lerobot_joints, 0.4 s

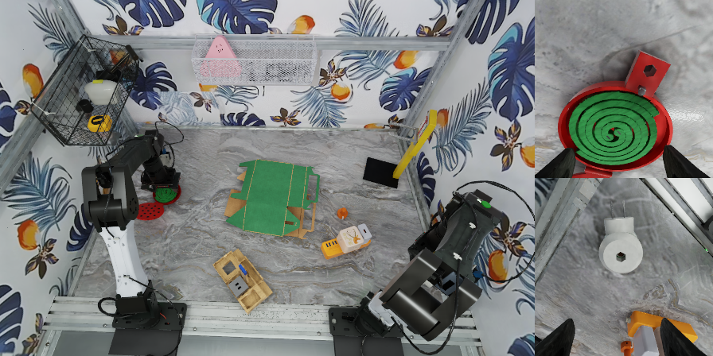R joints -44 79 63 -74 -1 97, 161 -455 137, 0 0 -100, -63 78 0, 74. L joints 6 126 97 -62 -2 3, 412 352 33, -2 3 -100, 5 -100 -3, 77. Camera -116 -43 903, 56 3 -83, 3 -100 -1
{"right_j1.pos": -44.2, "right_j2.pos": 78.6, "right_j3.pos": 63.2, "right_j4.pos": -74.4, "right_j5.pos": -0.7, "right_j6.pos": 97.1, "right_grip.pos": 80, "left_j1.pos": 6.2, "left_j2.pos": 126.1, "left_j3.pos": 97.2, "left_j4.pos": -62.0, "left_j5.pos": -1.6, "left_j6.pos": 3.1, "left_grip.pos": 83}

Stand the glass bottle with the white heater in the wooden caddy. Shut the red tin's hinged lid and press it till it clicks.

{"right_j1.pos": -44.2, "right_j2.pos": 78.6, "right_j3.pos": 63.2, "right_j4.pos": -74.4, "right_j5.pos": -0.7, "right_j6.pos": 97.1, "right_grip.pos": 80, "left_j1.pos": 6.1, "left_j2.pos": 124.6, "left_j3.pos": 98.5, "left_j4.pos": -63.3, "left_j5.pos": -1.7, "left_j6.pos": 3.1, "left_grip.pos": 84}
